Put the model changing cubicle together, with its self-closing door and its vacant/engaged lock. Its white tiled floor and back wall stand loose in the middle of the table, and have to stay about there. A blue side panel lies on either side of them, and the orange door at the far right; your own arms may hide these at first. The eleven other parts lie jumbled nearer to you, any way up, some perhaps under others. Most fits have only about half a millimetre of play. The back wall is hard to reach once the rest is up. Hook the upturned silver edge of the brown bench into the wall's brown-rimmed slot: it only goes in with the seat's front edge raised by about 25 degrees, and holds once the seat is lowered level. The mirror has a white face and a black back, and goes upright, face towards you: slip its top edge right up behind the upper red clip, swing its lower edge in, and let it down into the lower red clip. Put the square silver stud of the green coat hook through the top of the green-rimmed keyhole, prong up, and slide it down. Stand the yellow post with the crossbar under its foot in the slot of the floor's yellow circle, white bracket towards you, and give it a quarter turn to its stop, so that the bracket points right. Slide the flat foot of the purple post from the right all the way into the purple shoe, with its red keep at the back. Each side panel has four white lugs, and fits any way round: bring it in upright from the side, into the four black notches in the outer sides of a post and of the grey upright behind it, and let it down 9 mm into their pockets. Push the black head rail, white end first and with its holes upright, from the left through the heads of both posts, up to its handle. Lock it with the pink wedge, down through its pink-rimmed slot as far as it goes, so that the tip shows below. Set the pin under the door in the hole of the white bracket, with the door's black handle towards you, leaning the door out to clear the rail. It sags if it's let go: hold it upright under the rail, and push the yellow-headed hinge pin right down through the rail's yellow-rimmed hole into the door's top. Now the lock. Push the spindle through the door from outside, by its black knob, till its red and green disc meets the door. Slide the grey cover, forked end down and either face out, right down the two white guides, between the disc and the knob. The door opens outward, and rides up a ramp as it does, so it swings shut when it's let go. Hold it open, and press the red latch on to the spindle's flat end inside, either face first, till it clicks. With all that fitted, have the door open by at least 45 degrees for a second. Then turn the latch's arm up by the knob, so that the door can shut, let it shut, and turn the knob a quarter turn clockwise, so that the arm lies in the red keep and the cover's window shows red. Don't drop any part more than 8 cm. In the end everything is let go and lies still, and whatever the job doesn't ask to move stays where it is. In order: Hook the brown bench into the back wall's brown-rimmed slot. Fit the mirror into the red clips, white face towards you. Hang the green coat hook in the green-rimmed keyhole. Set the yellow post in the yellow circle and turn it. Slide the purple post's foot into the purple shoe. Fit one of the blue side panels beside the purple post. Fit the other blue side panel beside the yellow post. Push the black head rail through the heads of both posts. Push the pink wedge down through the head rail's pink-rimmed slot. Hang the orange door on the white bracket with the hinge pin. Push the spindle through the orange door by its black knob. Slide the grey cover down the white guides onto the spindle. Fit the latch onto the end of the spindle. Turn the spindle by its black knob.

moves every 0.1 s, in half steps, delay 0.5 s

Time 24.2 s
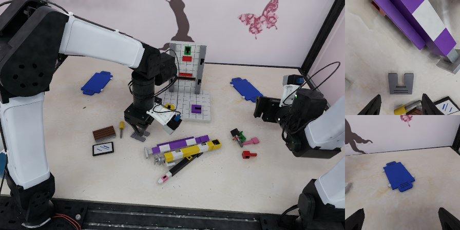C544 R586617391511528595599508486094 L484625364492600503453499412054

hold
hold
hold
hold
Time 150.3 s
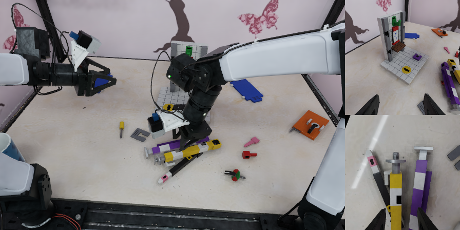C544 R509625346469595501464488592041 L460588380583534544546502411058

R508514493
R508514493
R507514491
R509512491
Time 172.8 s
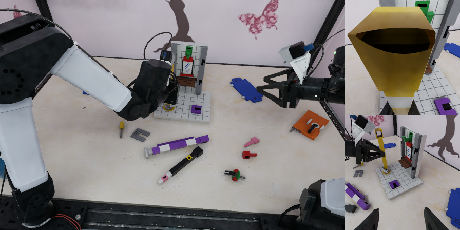C544 R564593377429532563566498575058 L502605398528536589595503469018

hold
hold
hold
hold
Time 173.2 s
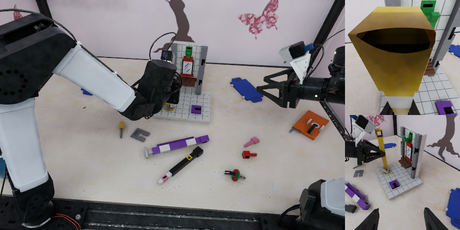C544 R564593377429532563566498575058 L502605398523536590596503474018

hold
hold
hold
L494502500498492502500
L490504501500486502500
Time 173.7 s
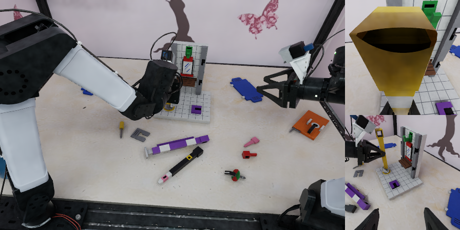C544 R564593377429532563566498575058 L502605398522536591597502475018

L490504499500480502500
L490504499500478502500
L494504498500482502500
L498504498500486502500
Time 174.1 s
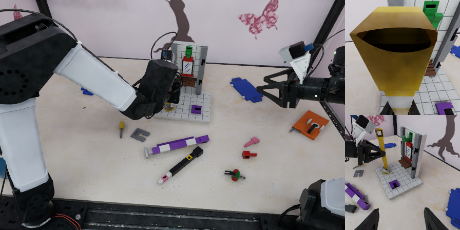C544 R564593377429532563566498575058 L502605398522536591597502476018

L498502498500492502500
hold
L498504500
hold
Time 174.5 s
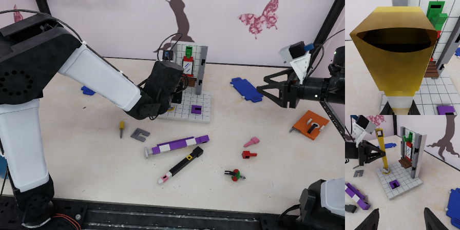C544 R564593377429532563566498575058 L502605398514536592599502484018

hold
hold
hold
hold
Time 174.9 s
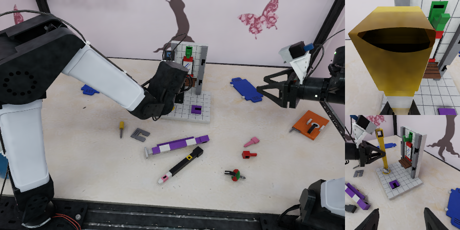C544 R564593377429532563566498575058 L502605398511536593599503487018

hold
hold
hold
hold
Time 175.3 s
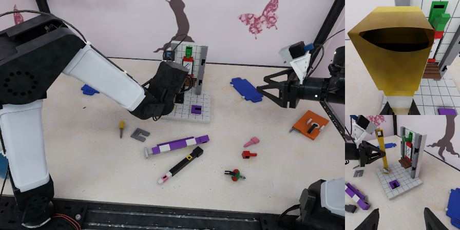C544 R564593377429532563566498575058 L502605398510536593599503488018

hold
L498502498500500500514
L498502498500500500511
L500496500502500498505
L502486500
L504486500
L504486500
L502486502
L500484494
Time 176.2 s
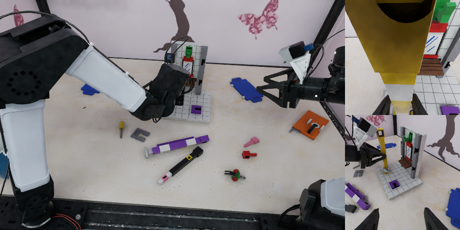C544 R564593377429532563566498575058 L502607398509537592599505489030

L497484486502500500500
L494478470
L491470457
L494458448
L498452448506498494500
L498462468506496494500
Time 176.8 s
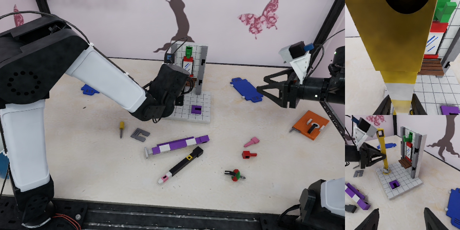C544 R564593377429532563566498575058 L502607397509537592599504489029

L491476485504496496500
L490486497
L490488501
L492484503
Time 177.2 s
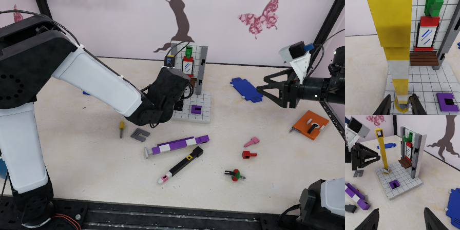C544 R564593377429532563566498575058 L502605391510538592599506486029

L492482503
L494482502
L494484502
L496492502
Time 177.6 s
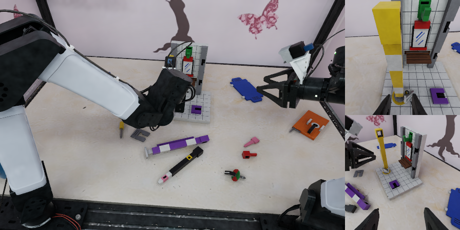C544 R564593377429532563566498575058 L503603387512537592599505486029

hold
hold
hold
hold
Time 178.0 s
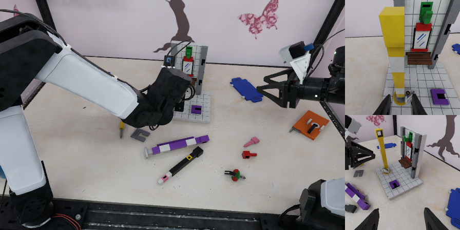C544 R564593377429532563566498575058 L502602387511536593599504487029

L505516492491506515500
L509532481482512527500
L519544460470524548504
L532548445461536561500
L538550423450550576507
L535556403442558585505
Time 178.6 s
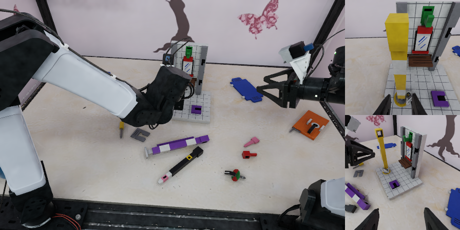C544 R564593377429532563566498575058 L501601387510536593599504488029

L519562386437562591508
L502570375433564595505
L484578367431562598506
L469586364431562598500
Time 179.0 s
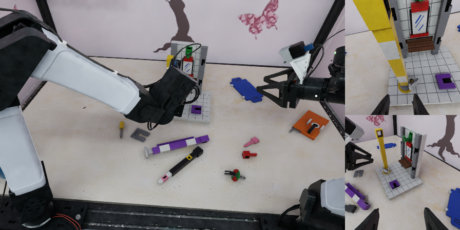C544 R564593377429532563566498575058 L503606383508549587595521479033

L462578373437554589500
L461566385444548579500
L471548416458534557500
L481536439471524538500
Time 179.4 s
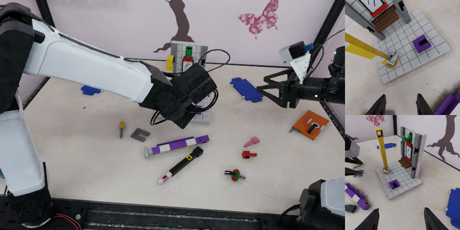C544 R564593377429532563566498575058 L509609370508572569573543447042

L487524461480516526500
L492518475485510517500
L495516482489506513500
L495516484491506511500
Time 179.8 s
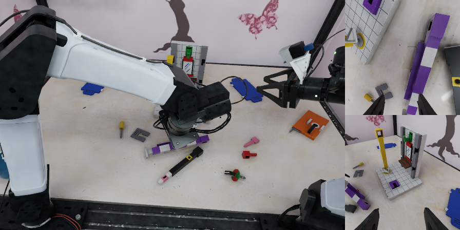C544 R564593377429532563566498575058 L508618353492587548538547421045

L495516484491506511500
L497516486493506511500
L497514488493504509500
L499508490496502506500
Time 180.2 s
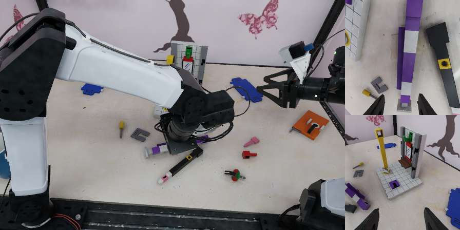C544 R564593377429532563566498575058 L506620349487590543529545415045

L500502494
hold
hold
hold
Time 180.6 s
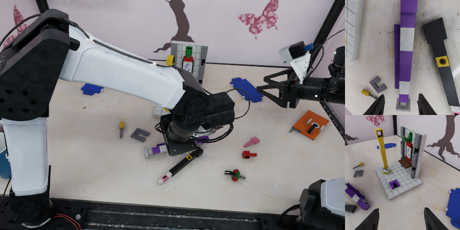C544 R564593377429532563566498575058 L506621348485590541527543414045

hold
hold
L503510508498502496500
L505518514496504494500
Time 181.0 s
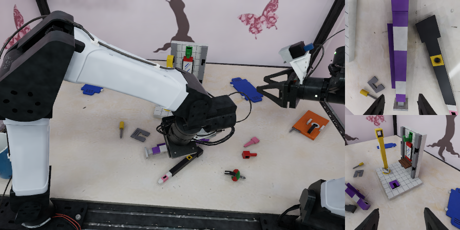C544 R564593377429532563566498575058 L506622347484590540525543413045

L502534520494504494500
L494548525494504496500
L486554523496502500500
L485550517
L491536511498502502500
L493526509
L492518507
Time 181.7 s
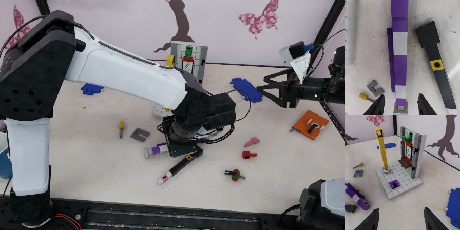C544 R564593377429532563566498575058 L507623349486591538525541412045

L492512505
L492510503
L490510501
L490510501
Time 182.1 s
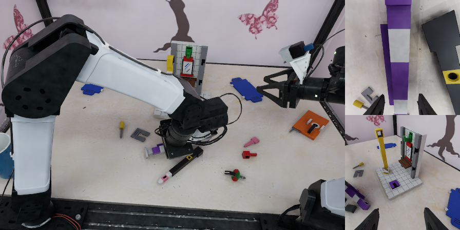C544 R564593377429532563566498575058 L505630351484592537524540411045

L490510501
L492508501
L498504502
hold
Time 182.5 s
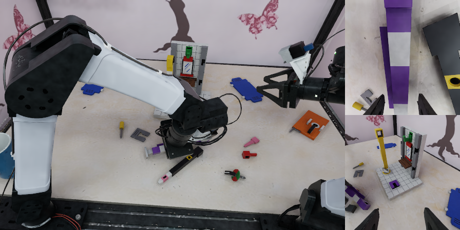C544 R564593377429532563566498575058 L505630351485592537524540411045

hold
hold
hold
hold
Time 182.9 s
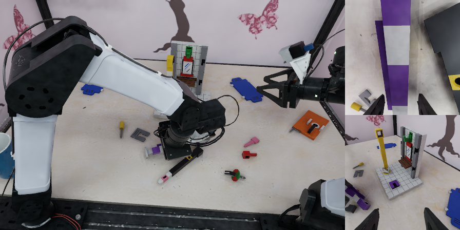C544 R564593377429532563566498575058 L504632351484592536524539411045

L498498500500500500460
L498498500500500500460
L498498500500500500475
L500498498500500500482
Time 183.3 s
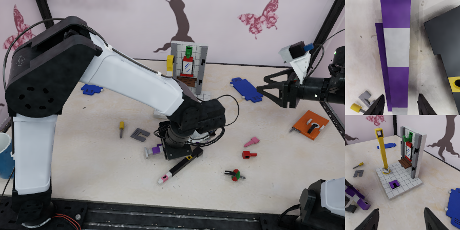C544 R564593377429532563566498575058 L504632351485592537524539411045

L500498498500500500483
L500498498500500500483
hold
hold
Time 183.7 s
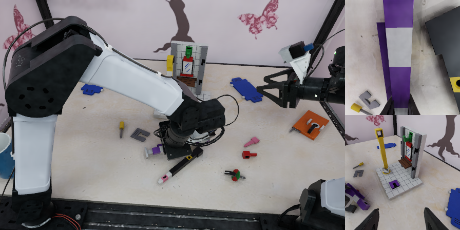C544 R564593377429532563566498575058 L504632352485592537524539411018

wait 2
L494492496498500502490
L490486495498500504490
L492466497
L492444497
L519424517509498491490
L553410538520498476490
L606412576540492453490
L639418606557488435490
L660414628572480420490
L669406639579474410490
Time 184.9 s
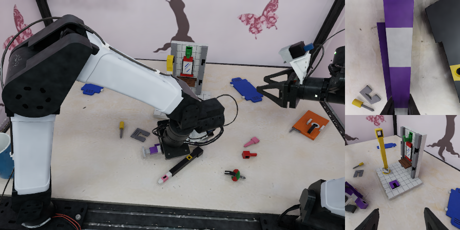C544 R564593377429532563566498575058 L502629351482592535523539411018

L657394636577468408490
L642382629575464404490
L615374615569464406490
L596370605565462407490
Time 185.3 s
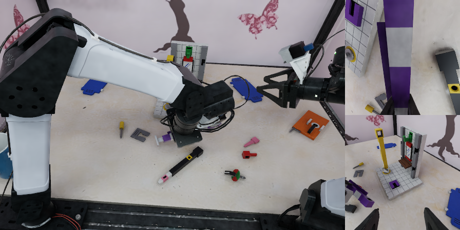C544 R564593377429532563566498575058 L514620358498588547531546417018

L575378590559462409490
L560388578553464410490
L543406565548466414490
L530420556542468419490
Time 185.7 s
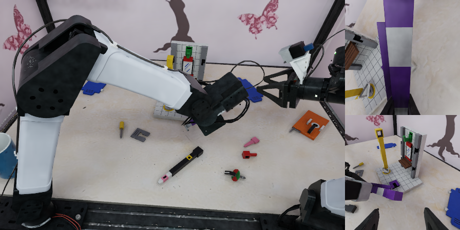C544 R564593377429532563566498575058 L533613373519567572555554436018

L518436547536470425490
L507450540533474431490
L498458532529476434490
L492466527527478436490
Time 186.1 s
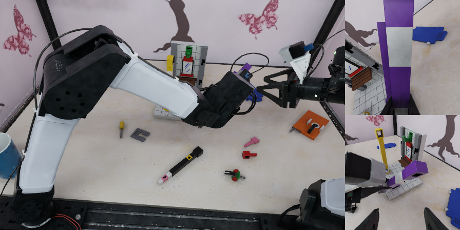C544 R564593377429532563566498575058 L543606383526541588578545456018

L485478519524478442490
L481492516522480446490
L479502512517484457490
L481506510515488463490
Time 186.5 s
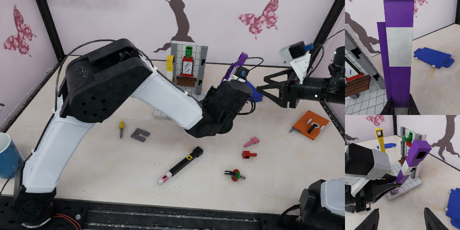C544 R564593377429532563566498575058 L545604388524522595591530470018

L483504509512492471490
L487500509508494475490
L487500509506496479490
L488500507507496481490
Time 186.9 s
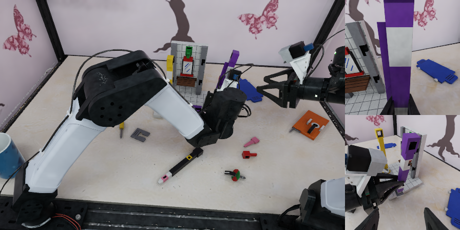C544 R564593377429532563566498575058 L544605390519510598597515480018

L488504507507496483490
L490508507505496486490
L490506507505496486490
L490502507505498486490
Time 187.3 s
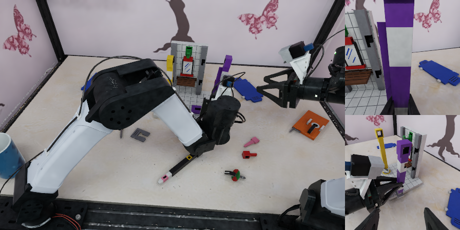C544 R564593377429532563566498575058 L542609390517507598598510483018

L492498507505498486490
L494496506505498486490
L498492506505498486490
L498492504505498486490
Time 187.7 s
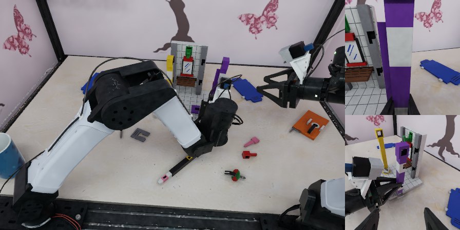C544 R564593377429532563566498575058 L541611391516506598598509483018

L498492504505498486490
L498492504505498486490
L498492504505498486490
L498490504503498488490
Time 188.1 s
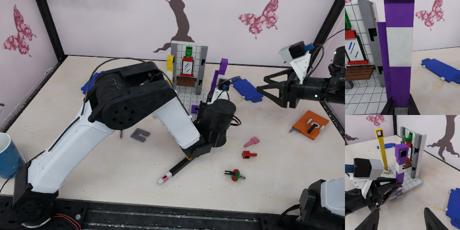C544 R564593377429532563566498575058 L540612391516506599598510484018

L500488504503498492490
L502490502502500494490
L502492502
L504494502
L504496502
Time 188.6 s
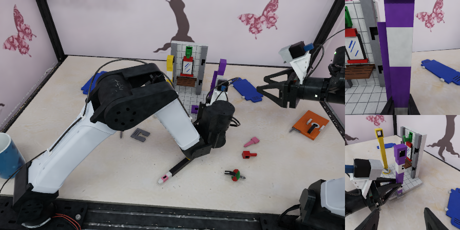C544 R564593377429532563566498575058 L540612391516505599599507484018

L504496502
L504496500
hold
hold
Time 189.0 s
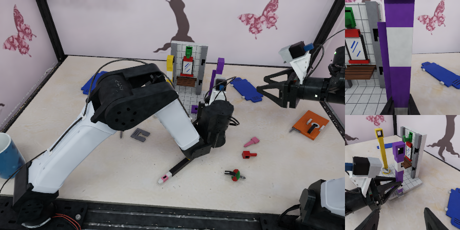C544 R564593377429532563566498575058 L539611391515503599599503485018

hold
L500500500
L498500500502502500490
L494502500
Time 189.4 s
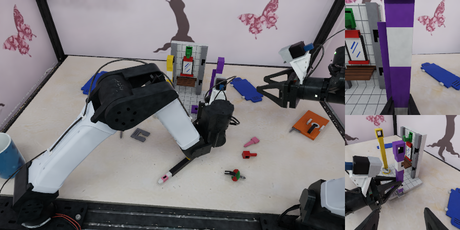C544 R564593377429532563566498575058 L539611391515503599599503485018

L488506501
L482508501
L478512500
L478516498
L482510497
L488504497
L492502497
L494500494
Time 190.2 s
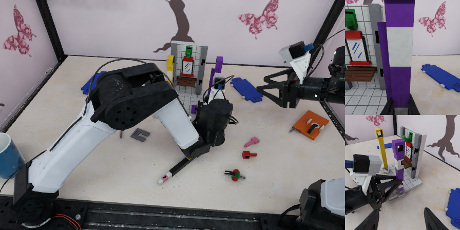C544 R564593377429532563566498575058 L538611392515502599599502485018

L494502494
L496500496
L498498498
hold
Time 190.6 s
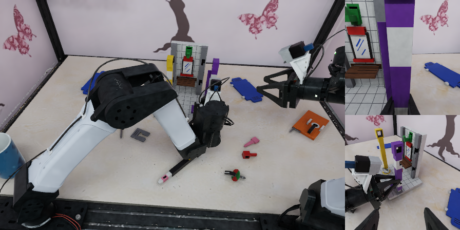C544 R564593377429532563566498575058 L536613393515503599599502485018

hold
hold
L496500498498500504508
L494500498
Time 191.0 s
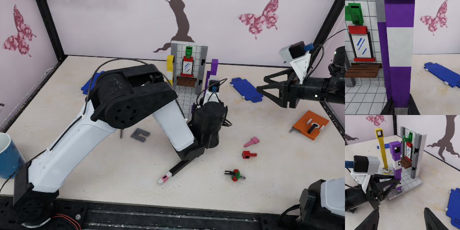C544 R564593377429532563566498575058 L536613392516502599599501484018

L492500501
L490500503
L486500503
L484500503
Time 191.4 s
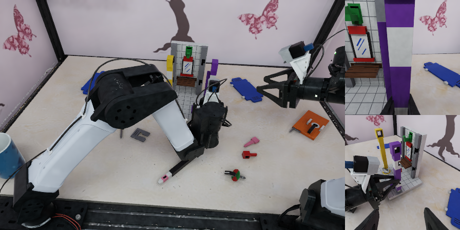C544 R564593377429532563566498575058 L536613392516502599599502484018

L484502503
L484502505
L486502505
L488502505
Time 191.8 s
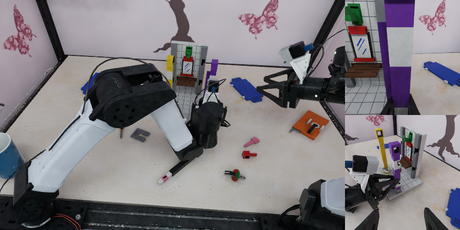C544 R564593377429532563566498575058 L535613392517502598598502482018

L490502505
L492502505
L492502505
L492502505
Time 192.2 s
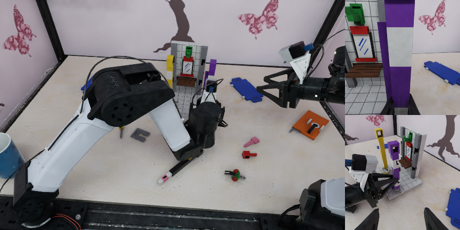C544 R564593377429532563566498575058 L534613392518502598598502482018

L494502502
L496502500
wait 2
L496500500
L494500500
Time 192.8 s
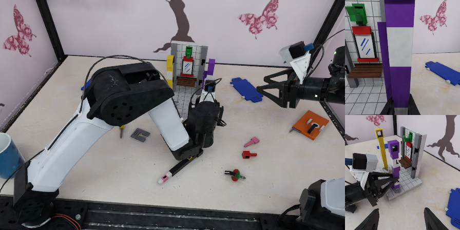C544 R564593377429532563566498575058 L533613392518502598598502482018

L490500501
L486500501
L488500501
L488500501
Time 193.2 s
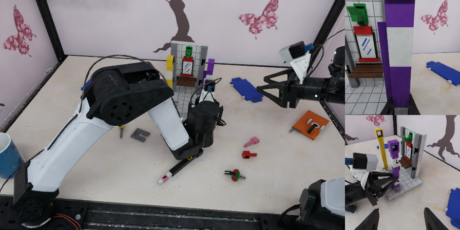C544 R564593377429532563566498575058 L532613392517503599599503483018

L494500500
hold
hold
hold
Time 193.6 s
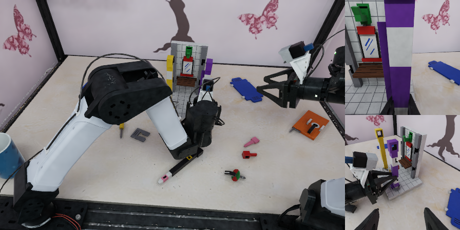C544 R564593377429532563566498575058 L531613393516503599599504484018

hold
hold
hold
hold
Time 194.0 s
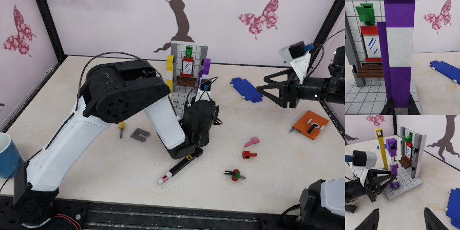C544 R564593377429532563566498575058 L529613393516503599599504484018

L498500500
L494500500
L490500503
L488500503500502502500
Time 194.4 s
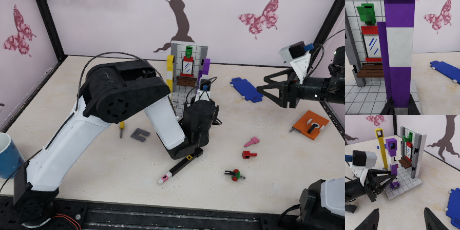C544 R564593377429532563566498575058 L529613393516503599599504484018

L484500503
L484500503498500504500
L484502503
L486502505498496504500
L486500505498494502500
